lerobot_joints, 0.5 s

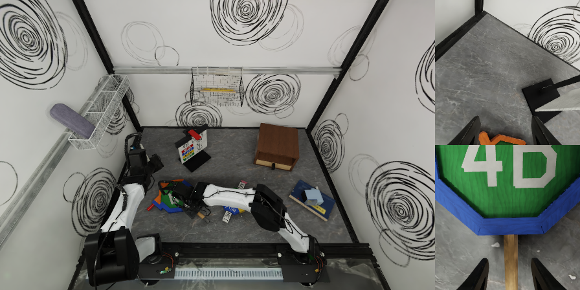R joints 69 131 106 -50 5 17, 188 162 32, 17 20 -96, 79 -62 1, 47. L joints 7 67 44 -13 2 -24, 358 351 174, 80 8 -59, 34 -87 34, 59. Camera -137 52 894, 64 -1 -77, 0 -100 1
{"right_j1.pos": 69.0, "right_j2.pos": 131.3, "right_j3.pos": 106.1, "right_j4.pos": -50.4, "right_j5.pos": 5.1, "right_j6.pos": 16.6, "right_grip.pos": 50, "left_j1.pos": 7.5, "left_j2.pos": 67.5, "left_j3.pos": 43.7, "left_j4.pos": -13.2, "left_j5.pos": 1.7, "left_j6.pos": -23.7, "left_grip.pos": 63}

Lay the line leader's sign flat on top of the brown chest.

{"right_j1.pos": 68.8, "right_j2.pos": 132.4, "right_j3.pos": 104.2, "right_j4.pos": -48.1, "right_j5.pos": 4.0, "right_j6.pos": 16.1, "right_grip.pos": 49, "left_j1.pos": 7.5, "left_j2.pos": 67.4, "left_j3.pos": 43.7, "left_j4.pos": -13.2, "left_j5.pos": 1.7, "left_j6.pos": -23.7, "left_grip.pos": 64}
